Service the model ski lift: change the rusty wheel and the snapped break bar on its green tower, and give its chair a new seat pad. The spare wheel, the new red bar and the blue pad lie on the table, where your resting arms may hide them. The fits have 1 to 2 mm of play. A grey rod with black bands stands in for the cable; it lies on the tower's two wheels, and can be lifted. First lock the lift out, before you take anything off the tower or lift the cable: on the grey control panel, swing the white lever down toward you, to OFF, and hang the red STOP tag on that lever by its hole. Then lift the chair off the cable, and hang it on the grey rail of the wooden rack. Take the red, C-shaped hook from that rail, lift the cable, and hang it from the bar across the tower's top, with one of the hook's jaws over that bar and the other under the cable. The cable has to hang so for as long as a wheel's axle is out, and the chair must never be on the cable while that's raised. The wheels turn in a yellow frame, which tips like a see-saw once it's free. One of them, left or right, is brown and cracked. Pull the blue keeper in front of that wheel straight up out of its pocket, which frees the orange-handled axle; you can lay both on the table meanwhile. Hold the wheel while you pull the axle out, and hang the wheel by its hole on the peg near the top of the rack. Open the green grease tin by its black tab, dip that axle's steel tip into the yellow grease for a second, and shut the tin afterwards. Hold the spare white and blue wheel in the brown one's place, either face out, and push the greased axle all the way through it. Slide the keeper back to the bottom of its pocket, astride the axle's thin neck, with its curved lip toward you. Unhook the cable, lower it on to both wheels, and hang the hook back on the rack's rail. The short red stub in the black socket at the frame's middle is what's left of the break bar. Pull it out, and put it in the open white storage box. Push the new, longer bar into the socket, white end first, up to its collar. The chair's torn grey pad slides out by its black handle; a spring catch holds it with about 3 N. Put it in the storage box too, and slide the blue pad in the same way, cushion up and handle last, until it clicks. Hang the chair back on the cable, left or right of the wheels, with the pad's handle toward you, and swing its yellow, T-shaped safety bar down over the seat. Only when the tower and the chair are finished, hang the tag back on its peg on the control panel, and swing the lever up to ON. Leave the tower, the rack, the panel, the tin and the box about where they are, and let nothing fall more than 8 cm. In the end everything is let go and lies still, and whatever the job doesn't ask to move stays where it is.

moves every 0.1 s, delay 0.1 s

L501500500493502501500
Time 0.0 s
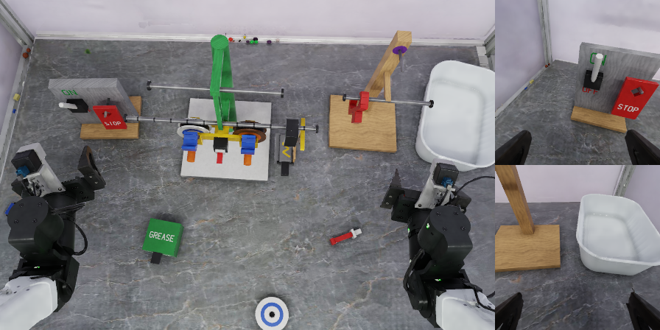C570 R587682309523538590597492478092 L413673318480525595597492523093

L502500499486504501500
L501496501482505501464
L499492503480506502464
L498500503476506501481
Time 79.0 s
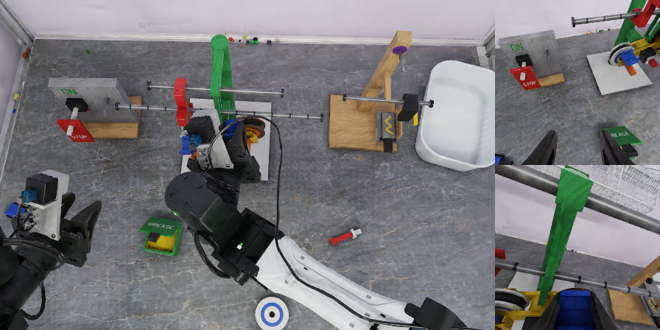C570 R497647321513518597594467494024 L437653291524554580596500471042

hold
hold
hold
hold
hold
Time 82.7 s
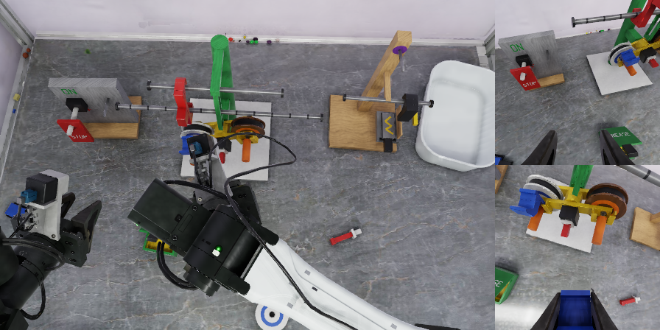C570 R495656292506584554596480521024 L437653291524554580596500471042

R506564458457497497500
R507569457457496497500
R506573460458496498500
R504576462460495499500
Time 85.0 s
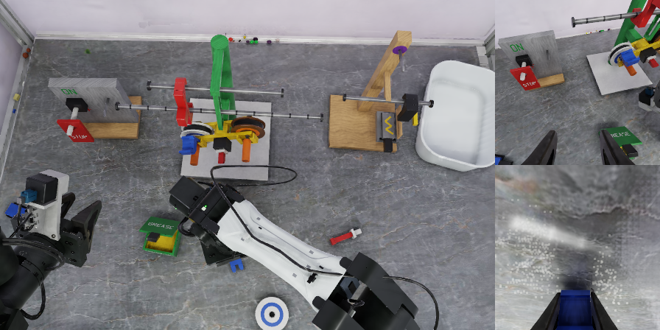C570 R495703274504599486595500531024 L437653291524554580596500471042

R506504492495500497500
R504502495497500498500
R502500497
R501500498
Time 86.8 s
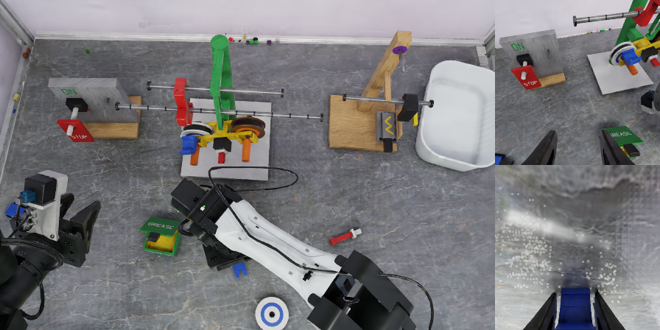C570 R497704271507598482595499531045 L433655290522555581596501474042

R505462497 L446526498501480504500
R497452503503500505500 L473520506504481503500
R488445510506500511500 L505512513506486503500
R500451513508502516500 L532504519508491502500
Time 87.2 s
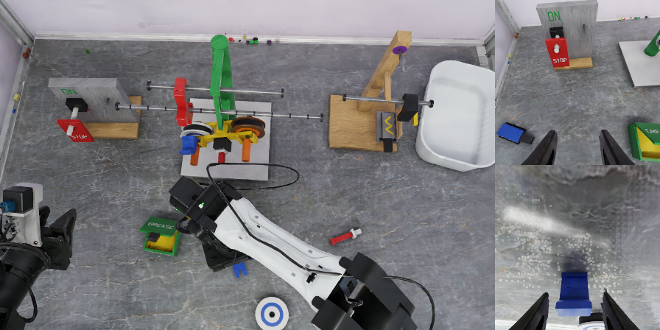C570 R496697272506598482595500531045 L425666290508557581599503488042

R517460512507504519500 L535500521509488501500
R537467508506507522540 L535489523511485499500
R543469513508510527540 L539482525513485497500
R541469517510512532522 L545481523513486497500
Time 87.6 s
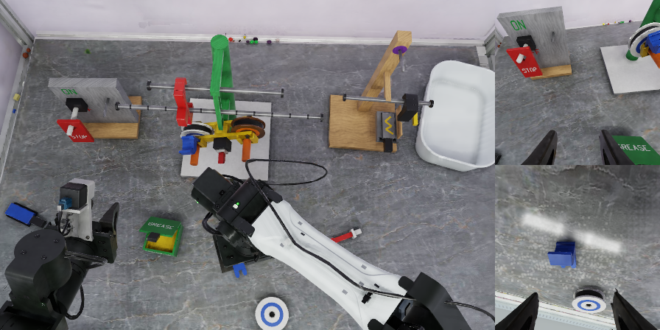C570 R508688271490598484596513523085 L443668294509554584599505486042

R536467519512512536500 L550478522514486496500
R529467523514513538500 L555476522514487495500
R526467525515513538500 L557475521515488494500
R519467528516515538500 L558477519514488494500
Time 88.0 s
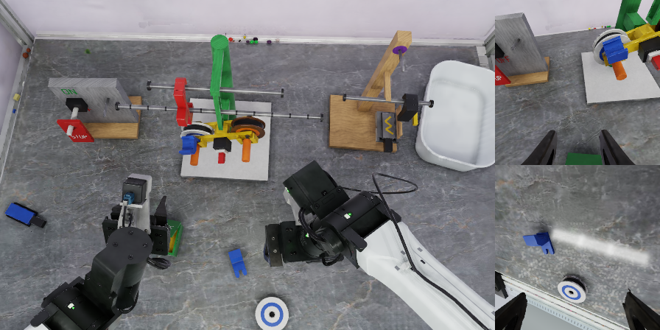C570 R522682273464593495593536508085 L461669297507550586599507488042

R516466531517516538500 L559480517512489495500
R511466534518516538500 L561480516511491495500
R508466537519517537500 L563481516511492495500
R502467536519515535500 L559484516509495495500
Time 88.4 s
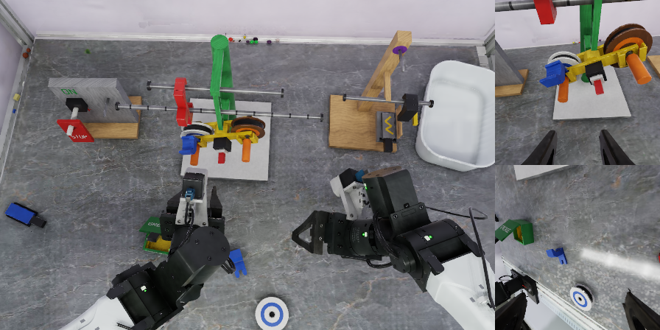C570 R532677280436575518575566493085 L486666301506543590599505491042

R499467535519514533500 L556487517508496496500
R495473533517513530500 L532494522505496498500
R494477532515512527500 L513501528503496500500
R488476528515510525500 L499505528502496501500
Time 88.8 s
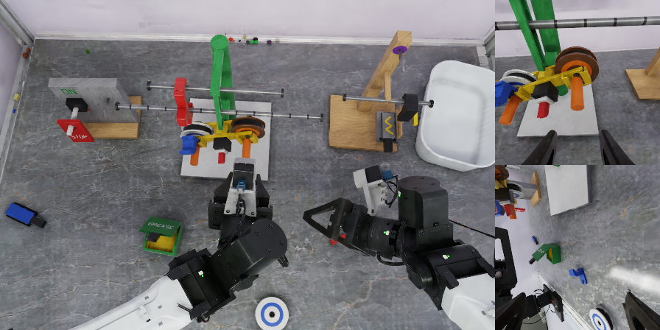C570 R533676286424555535554583487085 L501665306507539592600502492042

R485473525515508524500 L496506530501497502500
R486472525516509522500 L500504527
R489470527517511521500 L503503524501499501500
R489469527518511520500 L504501516
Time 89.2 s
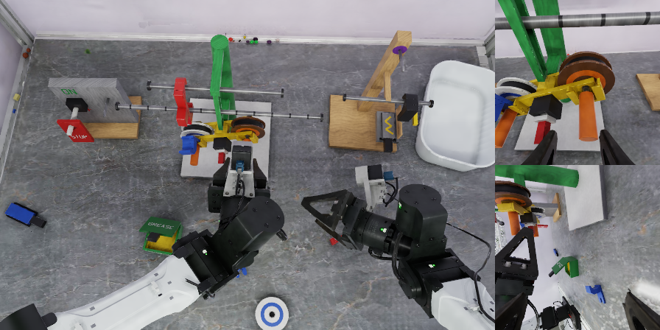C570 R529676292420539545537592486085 L499668315503539592600504495042

R490468526518512520500 L505500509
R489467526518512521500 L508489501502501498500
R489465525518513521500 L510479497504502496500
R488460528519514523500 L510479497504502497500
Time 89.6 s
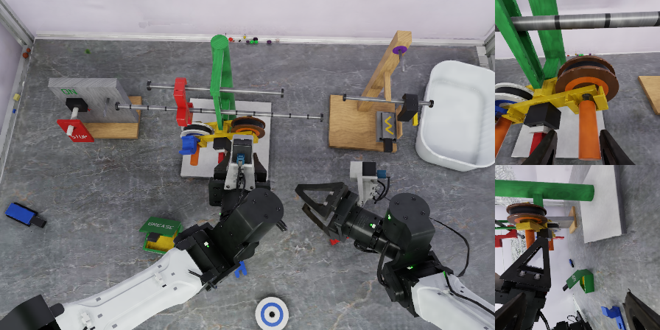C570 R525676298420525554522597487085 L499669316503539592600504495042

R487455530520514524500 L508480498504501497500
R477465527517510524500 L507482498503501497500
R468475523513506523500 L507485498503501498500
R476473526513500520500 L507485498503501498500
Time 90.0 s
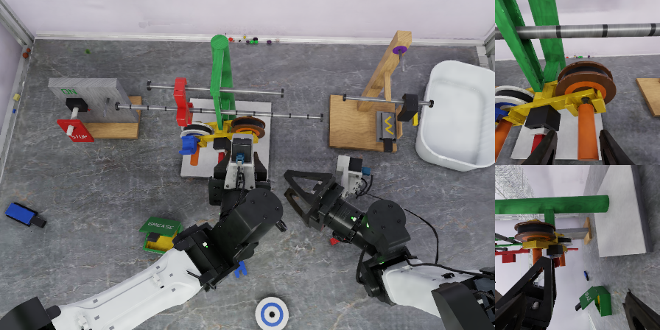C570 R516678306422511561506599490085 L499667316504538592600503495042

R490469530512497518500 L507485498503501498500
R505463539513497515500 L507485498503501498500
R511467542512497513500 L507486498503501498500
R504474532509497509500 L506487499502500498500
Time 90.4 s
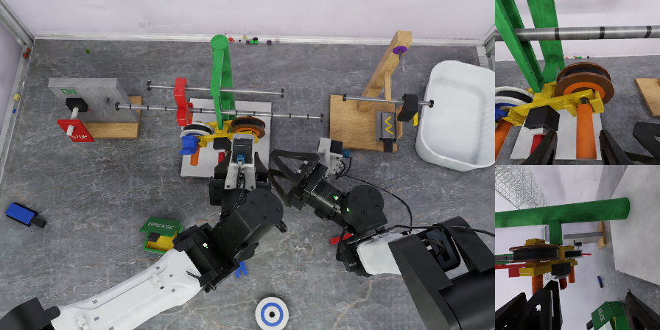C570 R513676319420498560493600494085 L500666316505537593600503494042

R496479523506496506500 L504489500
R489475512506497504500 L504490500
R485473508507498503500 L503491499
R489479503506499503500 L502493499
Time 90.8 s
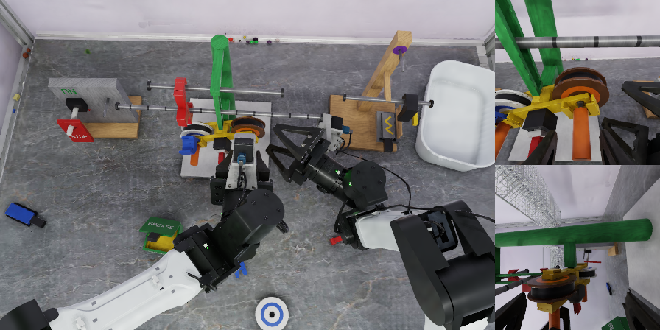C570 R511672326419494558490599495085 L500665316505537593600502494042

R493483500506500502500 L502493499
R499486498506500502500 L502492499
R501487497506499502500 L502493499
R501485497507499502500 L502493499
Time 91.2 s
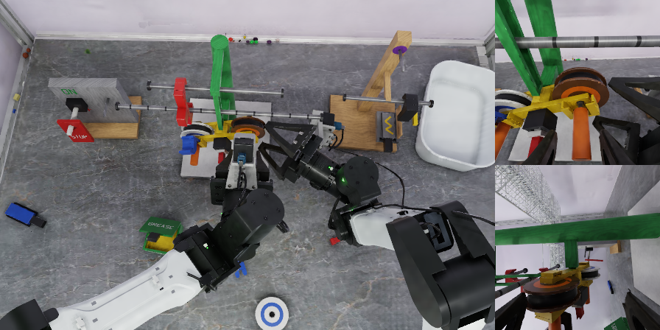C570 R509671326417494556490599495085 L500665316505537593600502494042

R502485497507500502500 L502492499
R502485498507500502500 L502493499
R502485498507500502500 L502493499
R502485498507500502500 L502493499
R502485499507500502500 L503492499
R502485499507501502500 L503493499
R502485499507501502500 L502493499
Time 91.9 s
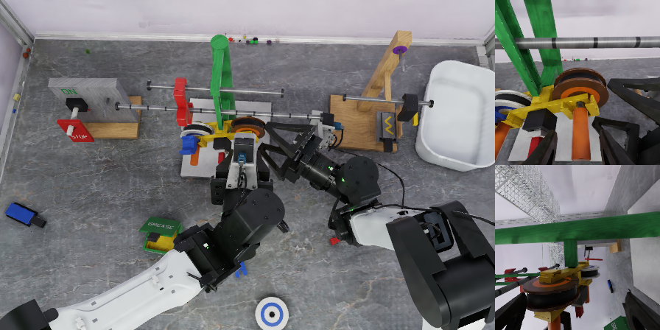C570 R508672326417495556490599494085 L501665316505536593600501494042

R503484499507501502500 L501495499
R502485499507500502500 L500495499
R502484498507500502500 L500495499
R502484498507500503500 L500495499
R502484499507501503500 L500495499
R503483499507501503500 L500495499
R503484499508501502500 L500496499
R502484498508500502500 L501497499
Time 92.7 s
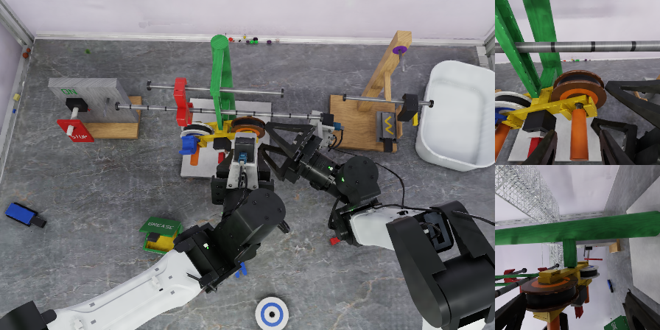C570 R508672326417495556490599493085 L501664316506536593600501494042

R502484498508500502500
R502484499508501502500
R503484499508501502500
R503484499508501502500 L498499501
R502483498508500502500
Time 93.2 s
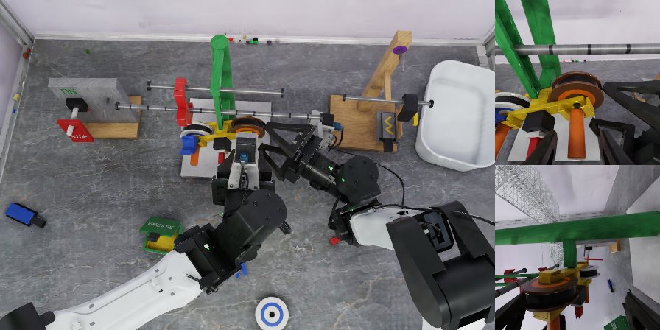C570 R508672326417495556490599493085 L501663316506536593600501494042

R502484498508500502500
R502484499508501502500
R503483499508501502500
R503484499508501502500
R503482499509501502500
R503480499509501502500
R503480499509501502500
R503480499509500502500
R502481498509500502500
R502483499508500502500
R502483499508501502500
R503483499508501502500
R503483499508501502500
R502483499508500502500
R502483499508500502500
R502483499508501502500
R503483499508501502500
R503483499508501502500
R502483499508501502500
R502483499508501502500
R503483499508500502500
R502483499508500502500
R502483499508500502500
R503482499508501503500
R503483499508501502500
R503483499508501502500
R503483499508501502500
R503483499508501502500
R503483499508501502500
R503483499508501502500
R502483498508500502500
R502483498508500502500
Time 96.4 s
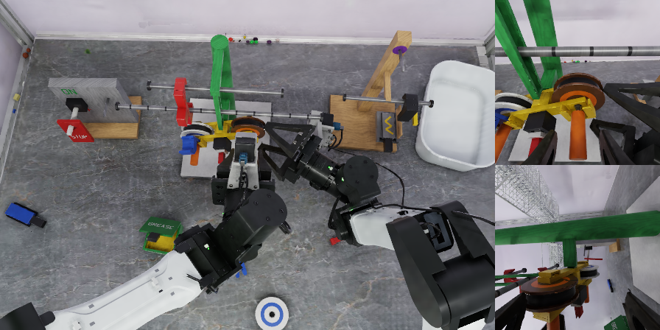C570 R508672326417495555490599494085 L501663316505536593600501494042

R502484499507500502500
R502485499507501502500
R502486499507501502500
R502486499506501502500
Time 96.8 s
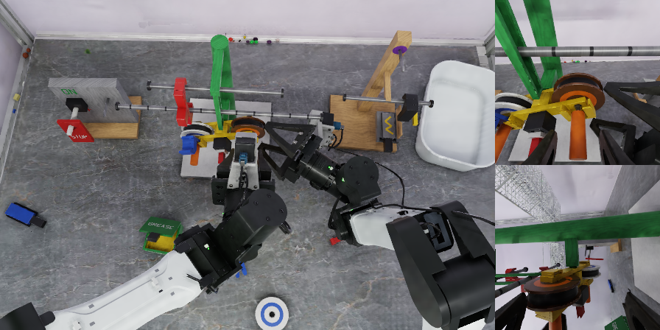C570 R508671326417494555489599495085 L501663316505536593600501494042

R502487499506500502500
R502488499506500502500
R502488499506500502500
R502488499505501501500
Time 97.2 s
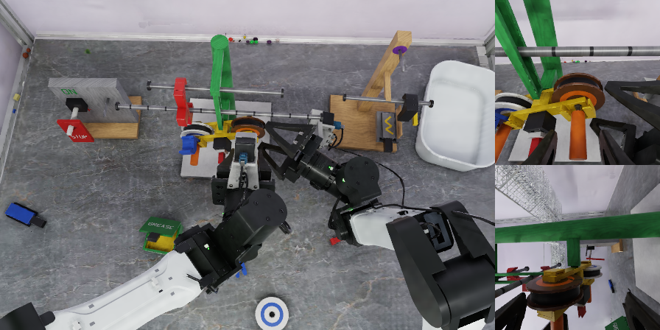C570 R508670326417493555489599496085 L501663316505536593600501494042

R502489499505501501500
R502489499505501501500
R503487498505501501500
R503484498505501501500
R503484498505501501500
R503485498505501501500
R503486498505501501500
R502486499505500501500
R502486499505500501500
R502486499505500501500
R502486499505501501500
R503486499505501501500
R502487499505501501500
R502487499505500501500
R502486499505500501500
R502486499505500501500
R502487499505501501500
R502486499505501501500
R502486499505501501500
R502486499505500501500
R502487499505500501500
R502486499505500501500
R502486499505500502500
R502487499505501502500
R502486499505501502500
R502487499504501501500
R502487499504500501500
R502487499504500501500
R502487499504500501500
R502487499504500501500
R502487499504501501500
R501488498504501501500
R501490498504500501500
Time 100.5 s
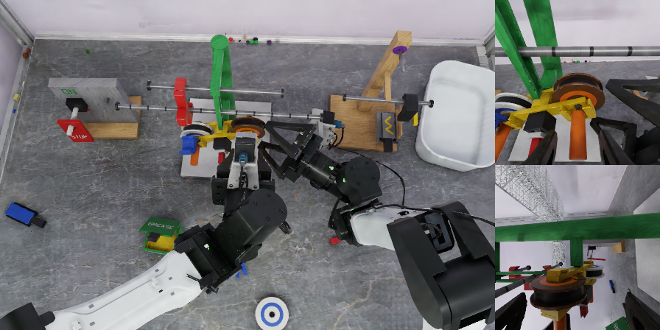C570 R508669326417492555489599497085 L501663316505536593600501494042

R502491499503500501500
R502491499503500501500
R498493502501502500500 L500500500500500500467
R494495506500504499500 L500500500500500500467
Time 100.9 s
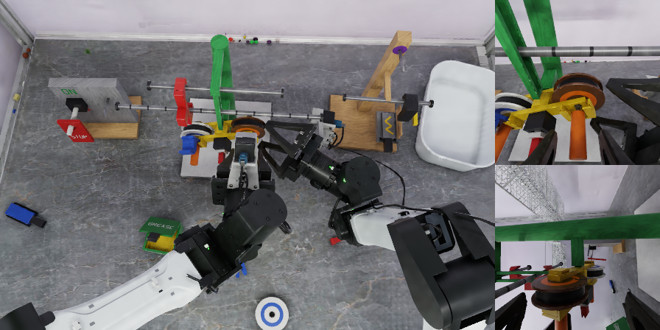C570 R508669326417492555489599497085 L501663316505536593600501494027

R490493507500504499500 L500501500500500500482
R486488507501503499500 L500500500500500500495
R484486506 L500500500500500500495
R483486504 L501501500500500500495
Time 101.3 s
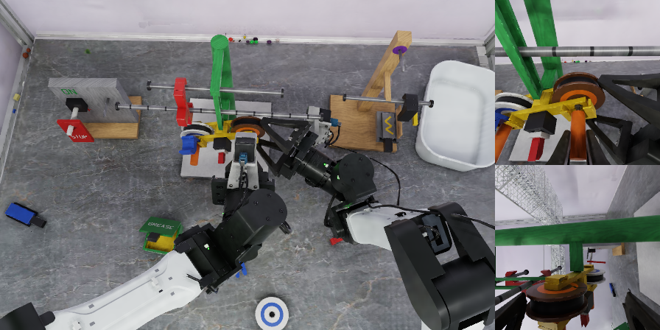C570 R505668328418493557490599497085 L501663316505536593600501494015

R482492503
R483497502
R489499502
R495499503
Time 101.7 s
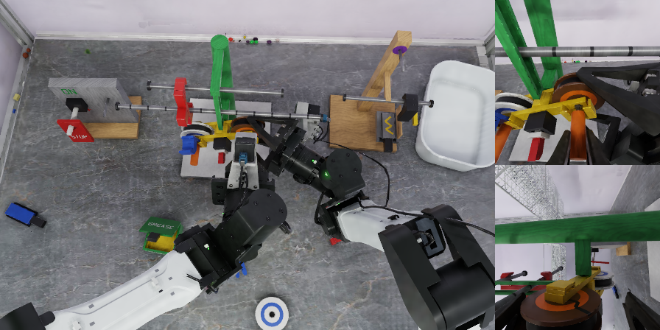C570 R499666328417493556490599497085 L501663316505536593600501494015

R499493501502500501500
R499486499504499503500
R499486499504499502500
R499486499504499502500
R500487500504500502500
R500487500504500502500
R500487500504500502500
R500487500504500502500
R500487500504500502500
R500487500504500502500
R500487500504500502500
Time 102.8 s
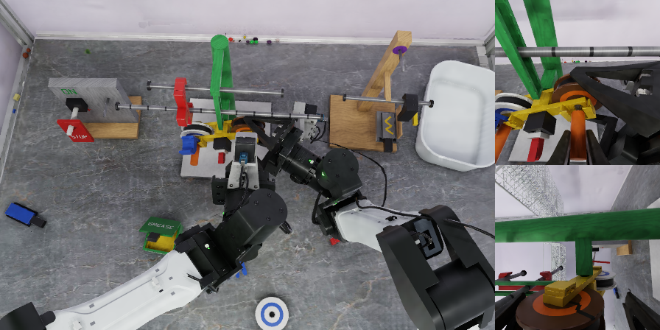C570 R499666328417493556490599498085 L501663316505536593600501494015

R500489500503500502500
R500491499
R500495499
R500497499
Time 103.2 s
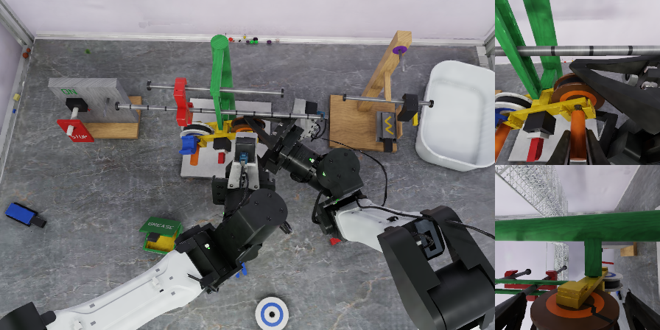C570 R499664328417491556489599500085 L501663316505536593600501494015

R500497499
R500497499
R500497499
R500497499
R500497499
R500498499
R500498499
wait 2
R500498499501500500472
R500498499501500500472
R500500500500500500484
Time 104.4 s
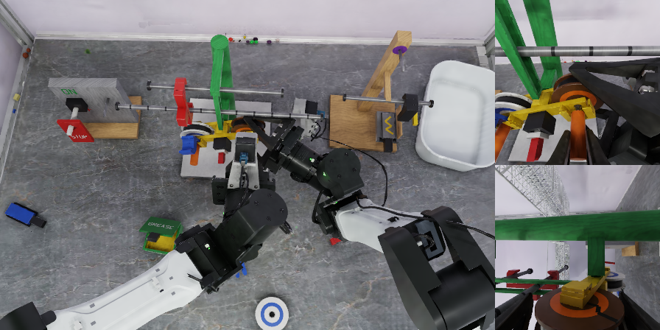C570 R499663328417490555488599500063 L501663316505535593600501495015

R500500500500500500495
R500500500500500500495
R500500500500500500495
R500500500500500500505 L498503498
L496505496
L495507494499500501490
L494509492498499502490
L492510491497499503490
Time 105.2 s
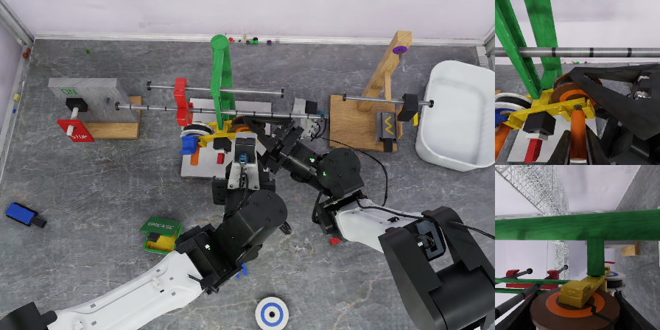C570 R499663327417490555488599500064 L501663316505535594600500495015

L491512489497499504490
L489514488496498504490
L489514488496499504490
L489514487496499505490
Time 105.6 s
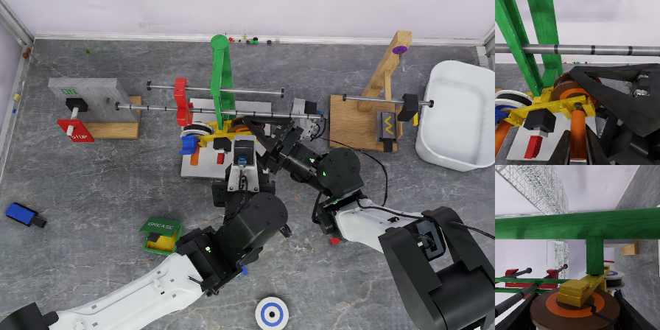C570 R499663327417491555489599500064 L501663315504534594600499496015

L489514485495499506490
L489514485495499506490
L489514484495499506490
L489514483495500507490
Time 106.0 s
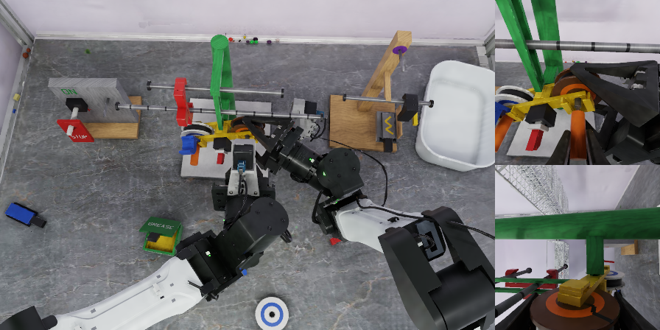C570 R499663327417491555489599500064 L501663313504534594600498496015

L489514484495500507490
L488513483495500507490
L488513483496500506490
L488513484496500506490
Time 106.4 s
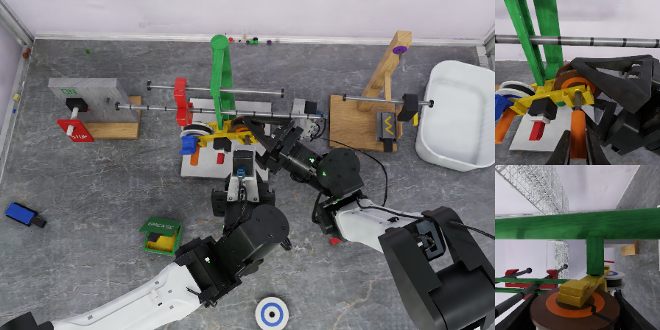C570 R499663327417490555488599500064 L501664310504534594600499496015

L488513485496499506490
L488511486496499506490
R499504499 L488507487497498505490
R499506500 L488504487498498504490
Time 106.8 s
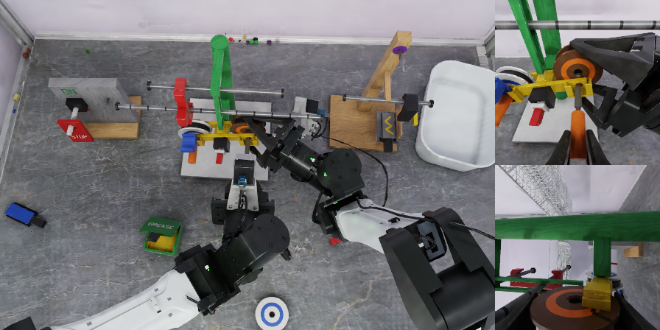C570 R499661328418489556487599502064 L500666307504537593600502495015

R499507500 L489501487499498503490
R499507500 L489501487499499503490
R499507500 L489502487499499503490
R499506500 L490501487499499503490
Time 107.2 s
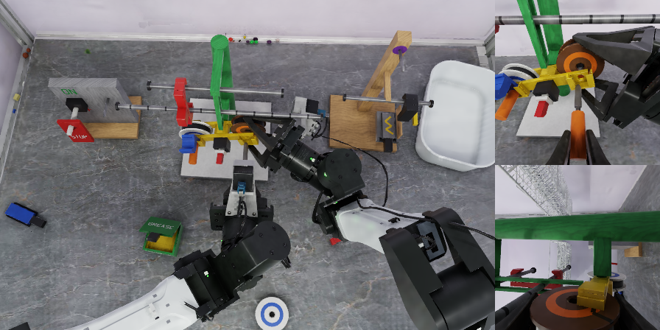C570 R499661328418489556487599502064 L500666305504537593600502495015

R499507500 L491501488499499503490
R499506500 L492498488
R499506500 L493495487
R499507500 L492493489
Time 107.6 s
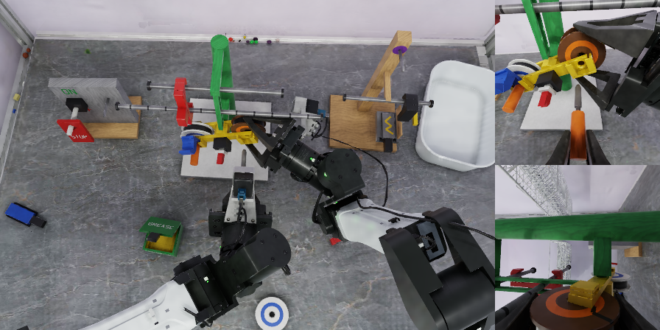C570 R499661328418489556487599502064 L499668302503538592600505495015

R499506500 L493493491
R499506500 L492494494
R499506500 L495493496
R499506500 L497491497502500499490
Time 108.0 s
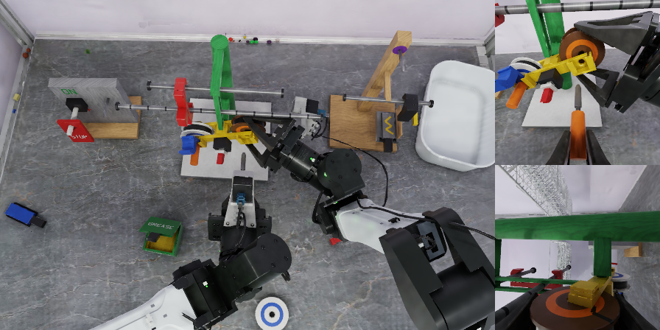C570 R499661328418489556487599502064 L499668301503538592600504495015

R499507500 L499488498
R499506500 L501485499503501497490
R499506500 L503483500503501497490
R499506500 L504482501504501496490
R499506500 L504482500503501497490
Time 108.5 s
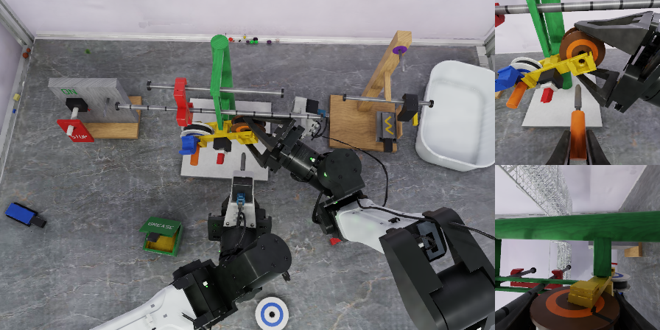C570 R499661328418489556487599502064 L499668301503538592600504495015

R499506500 L504483500503501497490
R499506500 L503484500503501497490
R499505500 L502485499503501498490
R499504499 L502486499502501498490
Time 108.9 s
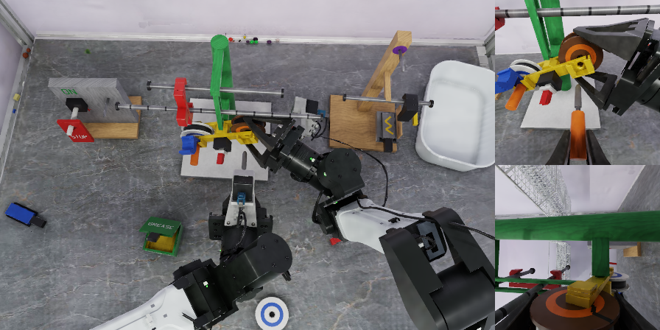C570 R499662328418489556488599501064 L499667302503537593600503495015

R499504499 L502486499502501498490
R500503499 L502486499502501498490
R500503499 L502486499502501498490
R500503499 L502486499502501498490
R499503499 L502486499502501498490
R499503499 L501487499502501498490
R500503499 L500491499
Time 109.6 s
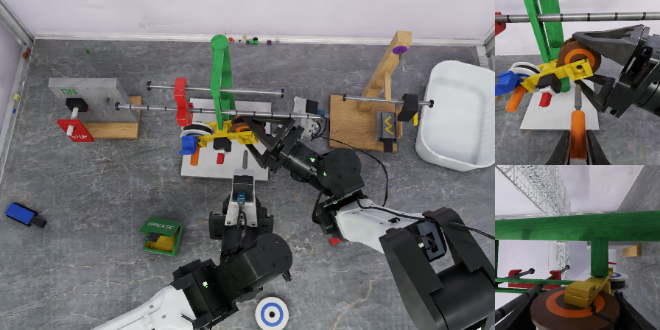C570 R499662328418490556488599501064 L500664301504536593600501495015

R500503499 L500496500
R500503499
R500503499
R500503500
R500503500
R500503500
R499503500
R499503500
R500503500
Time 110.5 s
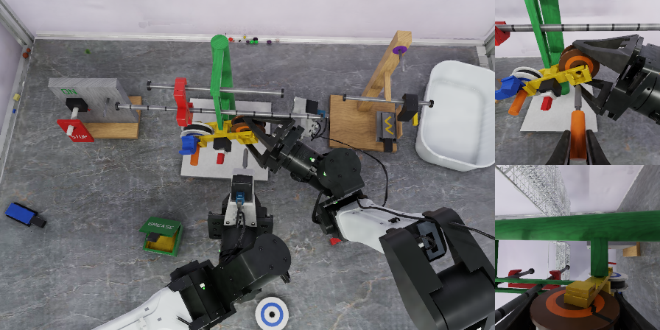C570 R499662327417490555488599501064 L500663301505535593600501494015

R500503500
R500503500
R500503500
R500503500
R509517500497500499500 L492510486498499503490
R519531501494501499500 L484519472495497505490
R521532499494500499500 L476523453491501507490
R522530499495500500500 L468523441489504508490
R519520497 L458522435486507509490
R518513497501499501500 L453522433484509510490
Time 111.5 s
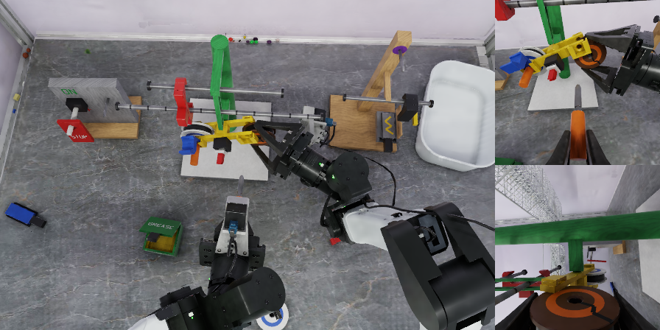C570 R505670327417494556489599495064 L495666285510542590599504487015

R521512498 L447527434481512513490
R524514498 L444533434479514516490
R527517499501503500500 L441538436476520519490
R528518500501507499500 L440540436474525522490
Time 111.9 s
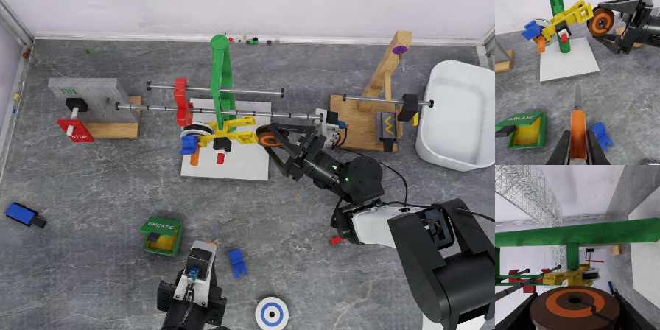C570 R513672327418493557489599496064 L481668265522556580595506469015

R515505485504509498500 L438538447474526520490
R503491471507511496500 L439534455475527517490
R495497458504509492500 L445533469478523515490
R488498452503505490500 L453532478480520514490
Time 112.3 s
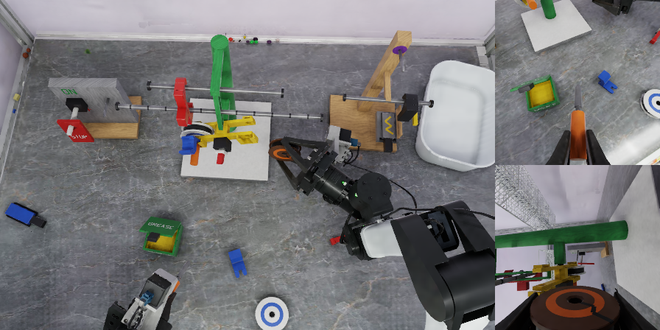C570 R515678318422500563494600493064 L464670255536569563586502449015

R504499463499503487500 L467529483483520513490
R523505474494503483500 L477525484485521511490
R535494488494503483500 L484518488487520507490
R539486496496502484500 L487513493488518505490
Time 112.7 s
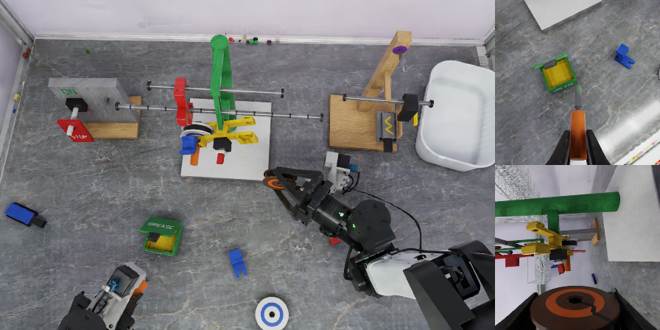C570 R518674307424510564505599491064 L453675255533579553582505443015

R536485500495499486500 L487509501490512502490
R533490499493496486500 L487506507491507500490
R532491501491494487500 L495503503494507499490
R531487502491493489500 L503502498496508498490
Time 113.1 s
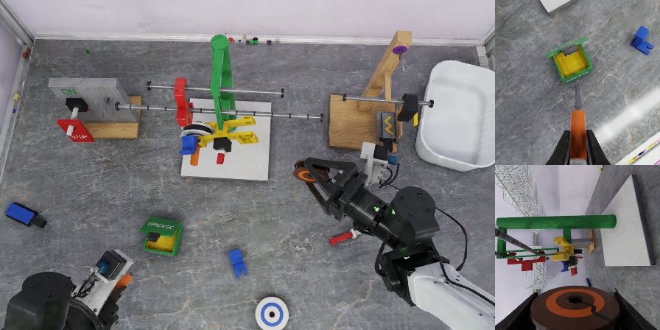C570 R531665308427519565516598489064 L445677259529584546582503443015

R533483504491492491500 L510499493499509497490
R534482504490492492500 L510498493499507497490
R536485511488492494500 L508498494499505497490
R538487516487492496500 L506499494498504498490
